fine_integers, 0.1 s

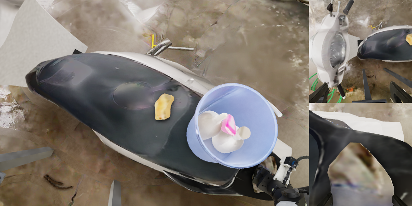R 388 -643 889, 34 -1 -94, -6 -100 -1, 77. L 275 271 1321, 48 -1 -87, -3 -100 -1, 93. Camera 280 -104 1853, 16 -6 -99, 44 -89 13
38770,-64314,88939,-30899,890,-5351,7666,27470,27145,132135,30406,-450,7865,9320

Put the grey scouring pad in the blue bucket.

37733,-64311,97200,-31212,1170,-5173,3560,27469,27147,132149,30404,-445,7872,9320
